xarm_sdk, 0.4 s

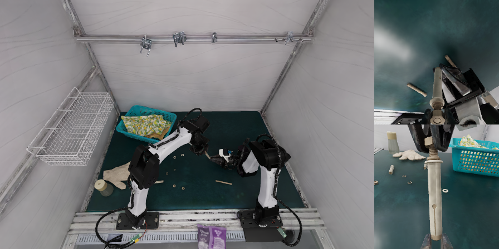R 304 -90 59, 16 98 -10, 99 -15 7, 10. L 302 -41 144, 3 -42 -91, 71 -63 31, 14. Camera -126 68 882, 65 -2 -76, -2 -100 1
right.set_servo_cartesian([304.5, -90.1, 58.7, 144.0, -83.2, 117.1])
right.set_gripper_position(92)
left.set_servo_cartesian([301.6, -41.1, 144.0, 161.2, 16.3, 42.9])
left.set_gripper_position(123)

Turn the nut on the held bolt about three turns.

right.set_servo_cartesian([304.5, -90.0, 58.7, 142.9, -83.1, 118.2])
right.set_gripper_position(0)
left.set_servo_cartesian([301.9, -38.9, 144.9, 156.6, -6.9, -9.9])
left.set_gripper_position(0)
